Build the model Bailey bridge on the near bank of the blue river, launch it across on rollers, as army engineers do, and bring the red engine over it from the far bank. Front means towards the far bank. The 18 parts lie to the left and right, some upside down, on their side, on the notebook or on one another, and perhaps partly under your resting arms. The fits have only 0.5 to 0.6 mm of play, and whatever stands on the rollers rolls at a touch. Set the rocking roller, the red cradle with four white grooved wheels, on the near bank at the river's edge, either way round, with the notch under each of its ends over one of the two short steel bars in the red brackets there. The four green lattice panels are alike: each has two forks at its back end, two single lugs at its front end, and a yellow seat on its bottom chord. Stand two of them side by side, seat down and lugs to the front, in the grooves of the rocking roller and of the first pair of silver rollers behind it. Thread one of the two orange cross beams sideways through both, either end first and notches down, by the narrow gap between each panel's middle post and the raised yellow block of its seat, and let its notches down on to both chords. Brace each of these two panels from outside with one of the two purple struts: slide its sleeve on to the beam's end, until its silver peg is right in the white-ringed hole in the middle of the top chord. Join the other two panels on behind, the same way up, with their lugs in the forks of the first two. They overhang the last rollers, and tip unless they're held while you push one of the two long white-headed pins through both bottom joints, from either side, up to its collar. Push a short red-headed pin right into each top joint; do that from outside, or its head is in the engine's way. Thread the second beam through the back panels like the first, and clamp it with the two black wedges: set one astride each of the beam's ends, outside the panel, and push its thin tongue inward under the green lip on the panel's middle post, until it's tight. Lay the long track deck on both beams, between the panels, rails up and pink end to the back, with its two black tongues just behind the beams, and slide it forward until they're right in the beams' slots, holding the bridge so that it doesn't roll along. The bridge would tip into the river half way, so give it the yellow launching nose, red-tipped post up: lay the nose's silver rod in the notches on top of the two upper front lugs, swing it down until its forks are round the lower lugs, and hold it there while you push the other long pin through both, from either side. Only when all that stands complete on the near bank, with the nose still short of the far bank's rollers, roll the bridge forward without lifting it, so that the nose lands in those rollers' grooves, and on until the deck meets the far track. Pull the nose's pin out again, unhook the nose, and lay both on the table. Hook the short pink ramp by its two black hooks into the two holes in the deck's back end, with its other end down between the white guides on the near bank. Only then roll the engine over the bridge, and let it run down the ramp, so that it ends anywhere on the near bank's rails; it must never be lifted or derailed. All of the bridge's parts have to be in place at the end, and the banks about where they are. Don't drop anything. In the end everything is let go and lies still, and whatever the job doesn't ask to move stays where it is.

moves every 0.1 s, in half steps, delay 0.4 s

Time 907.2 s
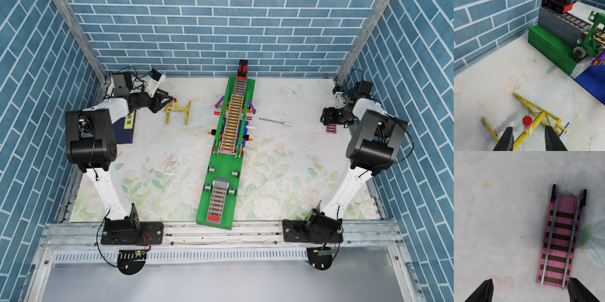C560 R614707406495589546600504504068 L449688418569545557566494425030

R535484543516516491500 L500504500
R535484543515514492500 L500504500
R534484542515512492500 L499504498
R531486539515512492500 L500504497
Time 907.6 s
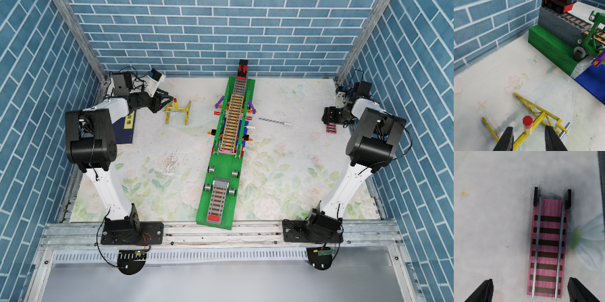C560 R618709409500588547600503495068 L449688418569545557566494425030

R526484533515510492500 L502504499
R524482530515508492500
R522478528515506492500
R522478528515504492500
